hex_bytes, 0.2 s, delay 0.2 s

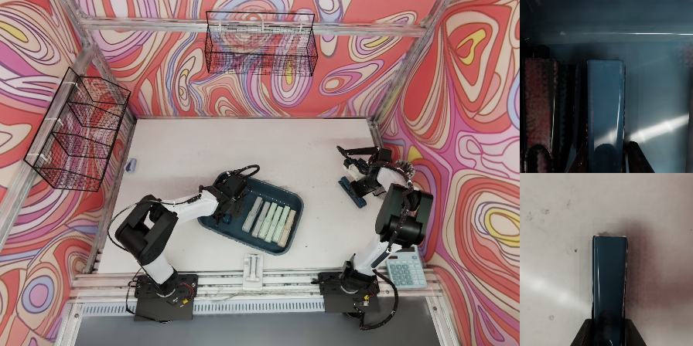R 399 945 504, -12 96 24, 87 -2 49, 24. L -74 959 433, 14 93 34, 93 0 -37, 33. Camera 980, 2 85 52, 100 -3 0

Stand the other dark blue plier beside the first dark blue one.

8237F57887F78107FEE828487F77038067F77FFA8B
